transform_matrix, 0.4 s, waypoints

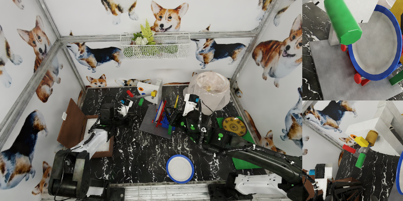R 273 -17 339, 84 48 -24, 21 -71 -67, 35. L 358 150 172, 55 -72 -43, -67 -69 28, 21. Camera -128 69 894, 63 -1 -77, -3 -100 -1
right matrix: 0.491 0.214 0.845 0.273 -0.513 -0.713 0.478 -0.017 0.704 -0.668 -0.240 0.339; gripper: 0.035
left matrix: 0.498 -0.669 0.552 0.358 -0.130 -0.687 -0.715 0.150 0.857 0.284 -0.429 0.172; gripper: 0.021

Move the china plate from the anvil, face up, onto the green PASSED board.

right matrix: 0.515 0.233 0.825 0.269 -0.490 -0.710 0.506 -0.016 0.704 -0.665 -0.251 0.335
left matrix: 0.288 -0.774 0.564 0.346 -0.180 -0.622 -0.762 0.112 0.941 0.118 -0.319 0.163; gripper: 0.020
